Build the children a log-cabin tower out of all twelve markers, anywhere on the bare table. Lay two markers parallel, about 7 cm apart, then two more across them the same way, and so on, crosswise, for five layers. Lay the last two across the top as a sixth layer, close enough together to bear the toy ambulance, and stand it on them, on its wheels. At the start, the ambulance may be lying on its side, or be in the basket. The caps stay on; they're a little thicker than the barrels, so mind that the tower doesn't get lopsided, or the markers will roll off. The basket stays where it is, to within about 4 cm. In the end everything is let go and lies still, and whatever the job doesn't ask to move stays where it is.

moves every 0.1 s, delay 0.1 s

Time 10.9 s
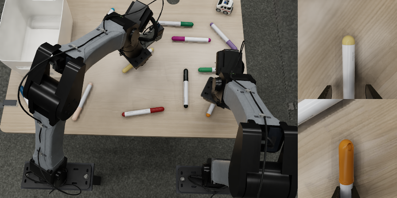C572 R555712318510597521589501455014 L493713354520597516570497429044

R504461512518501499500 L502466503508501495500
R499463513517502499500 L498461500508500495500
R494472510512503499500 L493462496507498496500
R473485513503508499500 L474475479502492500500
R455490518498512499500 L456487463497487504500
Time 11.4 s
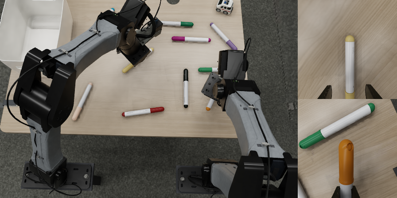C572 R552702321508593536589509456014 L492705354522595521571499430044

R443490526496518499500 L442491453493482506500
R441490530496524499500 L437491450492479507500
R438491532498527500500 L436491449492478506500
R436493534499528501500 L437493448492478506500
R438496532499527501500 L439495450492479505500
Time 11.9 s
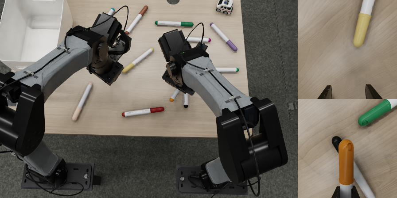C572 R523702328512597521584501445014 L468704334509599512586498448044

R440499531499525502500 L442496451492480504500
R457498524501520501500 L459496464495485503500
R473497517502516502500 L474497476497491502500
R489495510502511501500 L489498487499496500500
R495495508502507501500 L494499492
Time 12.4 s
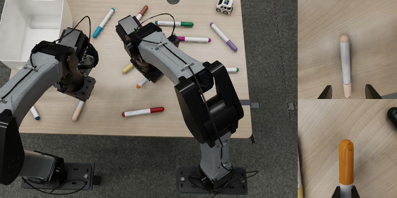C572 R503704336515598513570499428014 L449703320503600504595498468044

R498496505502504500500 L497498493
R499496504 L499498494
R499496504 L499498494
R499496504 L499498493
R499496504 L499498493
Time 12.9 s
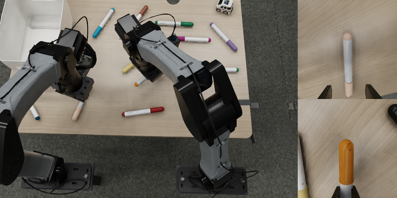C572 R502703337515598513567500426014 L448703319503600503595498470044

R499496504 L499498494
R500496504 L499497494
R501497503 L499498494
R501499502 L499498494
R501499502 L499497494
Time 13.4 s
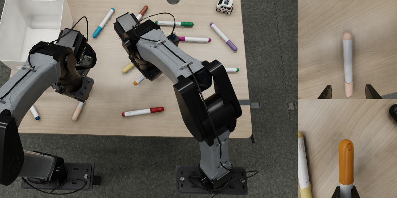C572 R501703337514598514566501425014 L448703319503600503595498470044

R502499502 L499497494
R502499502 L499498494
R502499501 L499498494
R502499501 L499497494
R502499501 L499497494
R502499501 L499497494
R502499501 L499497494
R502499501 L499498494
R502499501 L499498496
R501499502 L500500497
L500500497
L500500497
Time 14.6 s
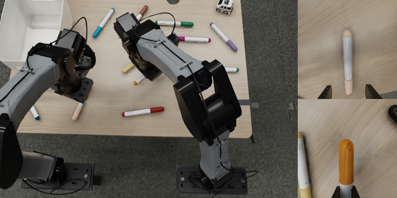C572 R502702337515598514566501425014 L448703318503600504595498470044

L500500497
L500500497
L500500497
L500500498
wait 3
R502504500 L500506498
R504508501 L500512497
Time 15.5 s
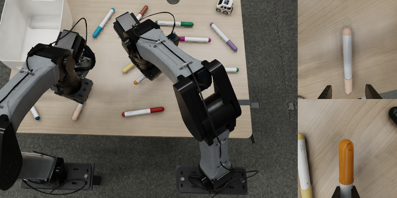C572 R502702338515598514566501425014 L448703317503600503595498470044

R506515500 L499521497
R508522500 L500526500501499500500
R510526496497500498500 L500528500
R511527493496499498500 L500529499
R511522494497499498500 L500524499
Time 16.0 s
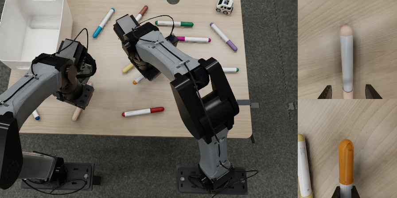C572 R501707339514598516566503425014 L447711316503600504595498470044

R510517494497500498500 L500518499
R510512495 L500511501499499500465
R510510495 L500508502499499500465
R510509495498500499532 L500506502499500500483
R510508495498500499532 L501507501
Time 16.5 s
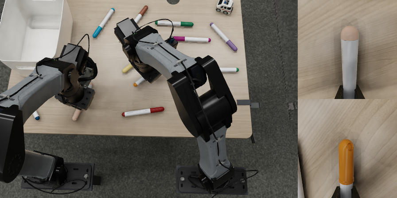C572 R501710339514598515567502425021 L447715316503600504595499470013

R510508495498500499517 L501507501
R509507496 L501507501
R508499497500500500500 L502498505503500499505
R507492499502500501500 L503489510508500498500
R506479502505500503500 L504475514514500496500
R504467504509500506500 L505461518520500495500
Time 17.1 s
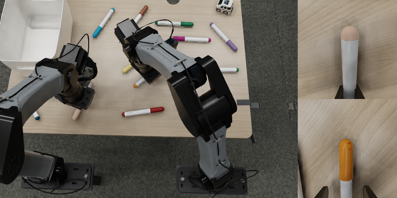C572 R501710339514598516567502426045 L447714316503600507595499470013

R507463503509498506500 L509463518518496496500
R511468499507495505500 L513472516512493497500
R527483488502483501500 L528483520503480499500
R540494479498471499500 L544484527499470501500
R551497470495459496500 L555488533496458501500
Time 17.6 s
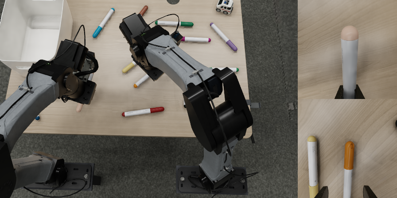C572 R505701339509597524572511432045 L453704322506598521598499478013

R553496467494450496500 L556493534495451500500
R549496467495447496500 L558494535495446499500
R544498469496447497500 L559494535496445498500
R528499476497458498500 L560495533496447497500
R515500483498469500500 L560496530496448495500
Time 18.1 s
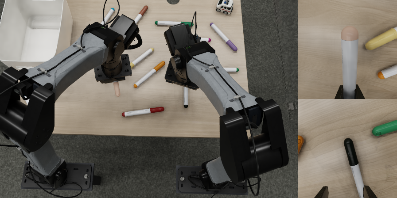C572 R528699329505598521597500476045 L475702335495600508594502533013

R504501489499480502500 L547497522498460495500
R501501491500489503500 L534498514499471496500
R499500492500494503500 L519498506500483498500
R499499494501497504500 L513498504501490498500
R499499494501498504500 L509499502500495499500
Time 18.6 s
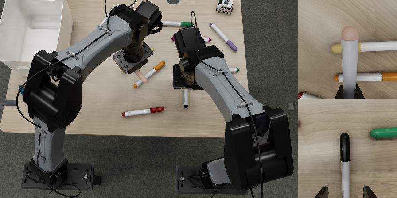C572 R531700327503598520600497496045 L487702341497600503573500568013

R499499494501498504500 L508499502
R499500494501498504500 L508499503
R499500494501499504500 L507499502
R499500494500499504500 L507499502
R499500494500499504500 L507499502
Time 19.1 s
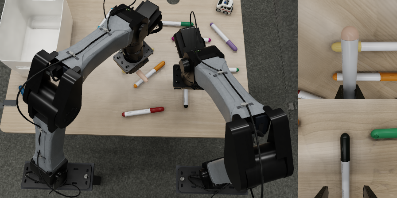C572 R531700327503598520600497497045 L488702341498600503571500571013

R499500494500499504500 L507499502
R499500494501499504500 L507499502
R499500494501499504500 L507499503
R499499496501499504500 L507499503
R500499496500500503500 L505500502
R500500496 L504500501
R500500497 L504500501
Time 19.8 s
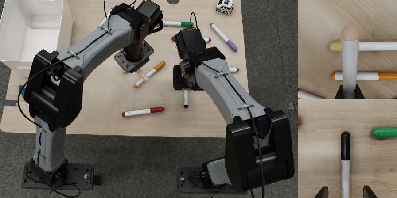C572 R531700326502598520600498497045 L488702342498600503571499571013

R500499497 L504500501
R500500496 L504500501
R500500497 L504500501
R500499497 L504501500
R500499497 L503500500
R500500497
R500500497
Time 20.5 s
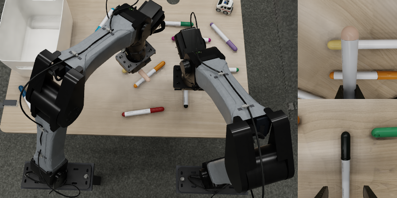C572 R531700326502598520600498497045 L489702342498600503571499570013

R500500496
R500500496
R500500497
R501505497 L500504499
R501511498 L499508497
R502521497 L499516495
R502530495 L497523493
R502535492497500502500 L496525492
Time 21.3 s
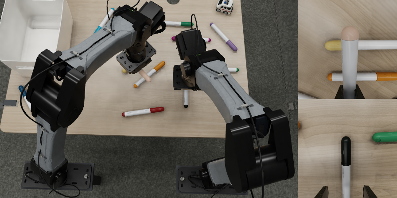C572 R531702328501597524600499497045 L490704342498600504571499570013

R502535490496500502500 L496523493
R502528491496500502500 L496519494
R502521492496500501500 L496516494
R502515492497500501464 L496512495
R501511493497500502464 L497510495
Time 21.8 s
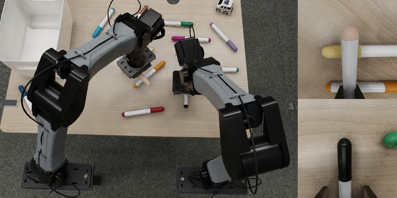C572 R532711328501597523600499497036 L490709341498600503571499570013

R501509493497500502483 L497508495499500501532
R501508493497500502500 L497508495499500501532
R501508493497500502500 L496508495499500501517
R501509493497500502500 L496507496
R500500497501500502505 L497500497501500500500
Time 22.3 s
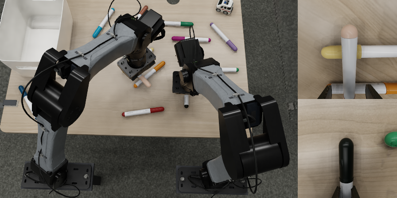C572 R532712328501597523600499497014 L490710341498600503571499570044

R500491500504500503500 L499492499503500498500
R499477504509500504500 L500480501506500496500
R497463508515500506500 L501467502509500494500
R495465508513497506500 L498464507509504494500
R493474507508495505500 L494467512509508496500
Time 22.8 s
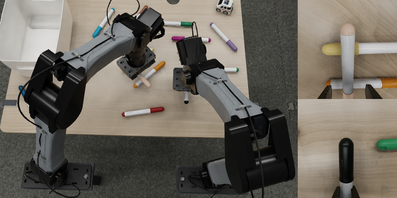C572 R531704330499594533600503497014 L490706341501600507571495570044

R483487512501486502500 L480480530506522501500
R472489520498478501500 L467485549505535505500
R462491530496471500500 L456491567506546508500
R457496528494466499500 L450502569506554512500
R455498528494464499500 L449507568507560514500
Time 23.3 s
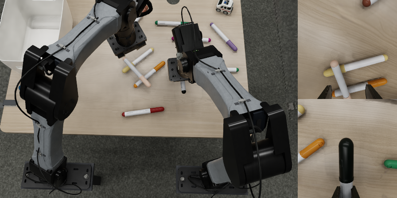C572 R525699337493595531599502516014 L482698358503599513588491547044

R455498528495463499500 L449505569509563514500
R455498527495464499500 L450505567510562513500
R456499526496465498500 L451506563510561512500
R466499519498472500500 L462506544507548510500
R475499513499479501500 L474505528504536508500
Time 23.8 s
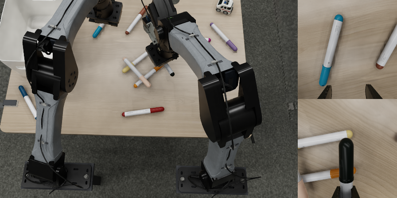C572 R510699349489598517584500555014 L465701385503597523598501481044

R485498505499487502500 L487501514503523505500
R489499503500492502500 L494499507502514503500
R491500500499495502500 L497499503501508502500
R491500499499497503500 L497499503501505501500
R491501500499497503500 L497500503501503501500
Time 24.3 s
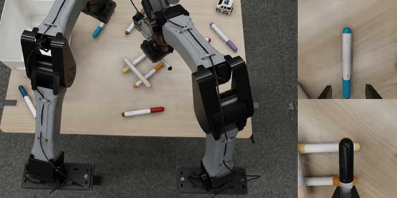C572 R507699352488598516577499564014 L461702389504597524591506459044

R491501499499497503500 L497501502501503501500
R491501499499497503500 L497501502
R491501500499498503500 L496501502
R491501499499498503500 L496501502
R491501499499498503500 L496501502
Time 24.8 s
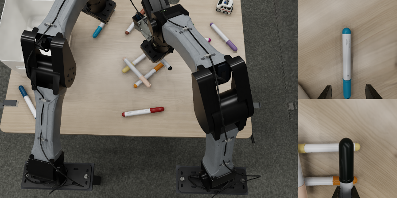C572 R507698352488598516576499565014 L461702389504597524590507458044

R491501500499498503500 L497501502
R492501500499498503500 L497501502
R492501499499498503500 L496501502
R492501500499498503500 L496501502
R491501499499498503500 L496501502
R492501499499498503500 L496501502
R492501499499498503500 L496501502
R492501499499498503500 L497501502
R491501500499498503500 L497501502
R492501499499498503500 L497501502
R493501500499498503500 L497501502
R493500500 L497501502
R494500500 L497501502
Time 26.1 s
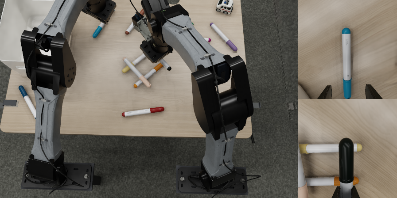C572 R507699351488598515576500565014 L461702389504597524590507457044

R494500500 L497501502
R494500500 L497501502
R492504501 L496507504
R489508501 L495512505
R487514501 L494522505
R487519500 L492531502498500501500
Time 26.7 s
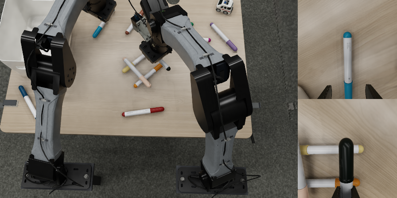C572 R506700352487598515576500566014 L461702391505596527590508457044

R490522498 L491536499496499501500
R494524494 L491535498496499501500
R497523491496500500500 L491529498
R498520490496500500500 L492525498
R498515492497500500500 L492521497
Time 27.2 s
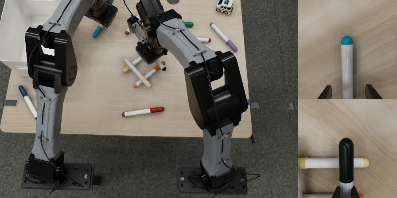C572 R503705354486598517575499567014 L461712392505596526590507457044

R498512492497501500500 L492519497
R499511492497501500532 L492516496498499501465
R499511492497501500532 L492513497498499501465
R500510492497500500517 L491513496498499502483
R500510493497500500500 L490512496498499502500
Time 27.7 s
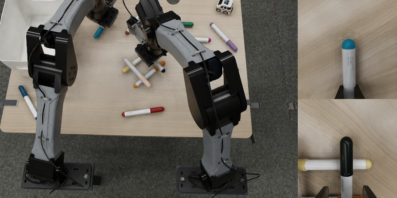C572 R502705353486597517575499566045 L462714392506596527590506457013

R499503494499500501500 L490512496498499502500
R498495496501500502500 L490512496498499502500
R498483497504500503500 L490503497500499502506
R497470499507500504500 L491494499502499501500
R502466501508500505500 L491479502504499501500
R508467503507500505500 L492464504507499500500
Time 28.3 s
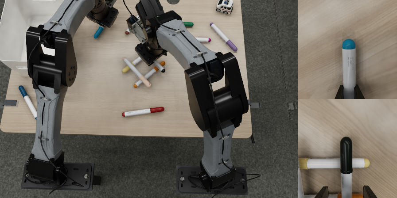C572 R502702354484597520575498566045 L462714392506596527590506457013

R531480508503501503500 L495458501508500499500
R551490512500501501500 L498452498508501499500
R571492518498501500500 L511454481505505499500
R574491522498500501500 L523461465501509498500
R572491527500498501500 L536471450497514498500
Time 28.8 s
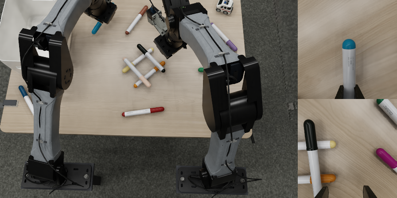C572 R520697358485597521578498563045 L462705390507595531590508456013

R571498527499497501500 L547477442496517497500
R571506523497496501500 L550483439495518496500
R571508524497496501500 L548485438495517496500
R568509523498496501500 L543487443495516496500
R565510523499496501500 L539487446495515497500
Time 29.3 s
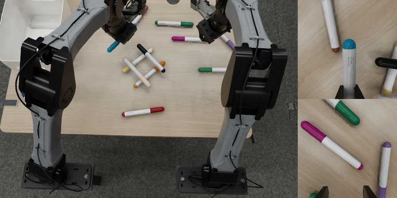C572 R552696369487598517580500560045 L482701367514597520578502438013

R546509517499496501500 L527487461497511497500
R529507512500496502500 L516488474498507497500
R511503506501496502500 L506488486500504497500
R503501503501497503500 L500489491
R499501502501498503500 L498489494
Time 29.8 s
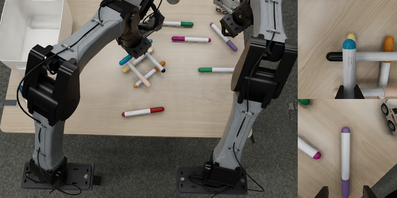C572 R568699375488598515579500562045 L492701355517598514571497430013

R499501502501499503500 L498488495
R500502501 L498488495
R500502501 L499488496
R500502501 L499488496
R500502501 L499488496
R500502501 L499488496
R501502501 L499488496
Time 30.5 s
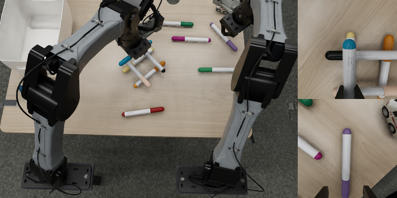C572 R567699375487598515578501563045 L492701355517598513571497430013

R502502501 L499488496
R502502501 L499488496
L499489498
L499494499
L500499499
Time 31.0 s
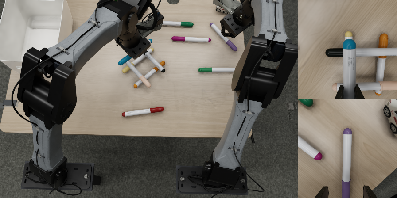C572 R567700375485598515578502563045 L492698354519597515570497429013

L499502498
L499502499
L499501499
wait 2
R498506501 L500504500
R497511501500502500500 L501508501
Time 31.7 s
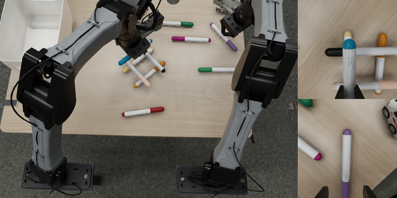C572 R567699375485598516578502563045 L492698354519597514570497428013

R494521499 L501515501
R492531494496503501500 L501520502
R491535491494503501500 L500523501
R492534490494503501500 L500523501
R492529490495502500500 L500521500
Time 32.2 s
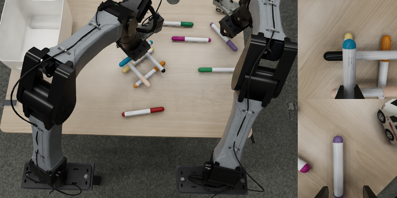C572 R568706378486597520579499561045 L492701354520597516570497428013

R492525489495501500500 L500520499
R492522489495501500500 L499519499497500502500
R493520490495501500500 L499517499497500502500
R493517490495501500464 L499516500497500502532
R493514490495500500464 L499516500497500502532
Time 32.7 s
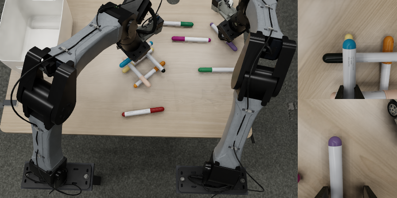C572 R568712378486597519580500560036 L492703355520596517570498428020

R493512490496500500483 L499516500497500502517
R493512490496500500500 L500516500497500502500
R493512490495500500500 L500508501499500501500
R493512490495500499500 L501498502502500499500
R494503492498500499505 L502484503505500497500
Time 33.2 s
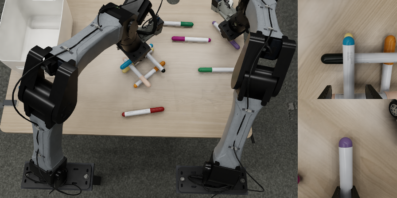C572 R568712378486597519580500560014 L492704354520597516570497428044

R494493494500500499500 L502471504507500496500
R495479497503500498500 L501467508508499495500
R496464499507500497500 L501468512508498495500
R490457497508496497500 L499480529506494495500
R485452494508492497500 L497488548505490495500
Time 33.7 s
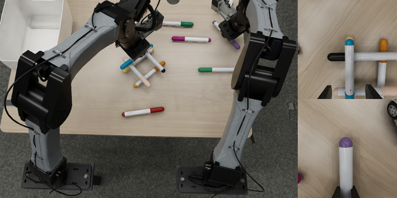C572 R568710378486597521580499560014 L493697356523595522570499428044

R463457481504477498500 L493500566505485494500
R441466466500462499500 L489518569501482495500
R424476457498449499500 L489527565499482495500
R418481454499442500500 L491525561500483495500
R419485452500439500500 L494517543500487496500
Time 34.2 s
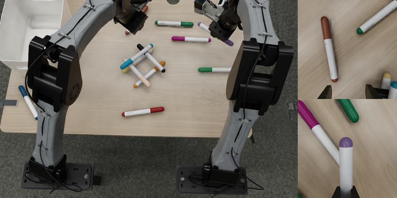C572 R552699370480597515553498585013 L490698382525591533581499441044

R421487451500438500500 L496511527500490497500
R423488450500438499500 L498506513500493498500
R424489449501438499500 L499504508500495498500
R428489450502440498500 L498505506499496499500
R433489451502443498500 L498505506499497499500
